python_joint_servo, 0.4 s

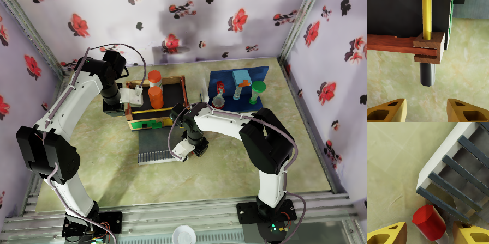R joints 43 109 73 -54 0 -89, 251 -73 28, 0 0 -100, 75 67 1, 35. L joints -20 105 103 -77 -7 69, 368 202 181, 21 6 -98, -98 -5 -21, 32. Camera -117 -19 841, 52 -2 -85, -7 -100 -2
right.servo_j([0.756, 1.897, 1.278, -0.936, 0.007, -1.547])
right.gripper.move(0.035)
left.servo_j([-0.345, 1.840, 1.802, -1.346, -0.122, 1.202])
left.gripper.move(0.032)

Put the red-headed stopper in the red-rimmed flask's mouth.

right.servo_j([0.758, 1.913, 1.244, -0.884, 0.015, -1.546])
right.gripper.move(0.036)
left.servo_j([-0.347, 1.844, 1.803, -1.340, -0.119, 1.199])
left.gripper.move(0.033)
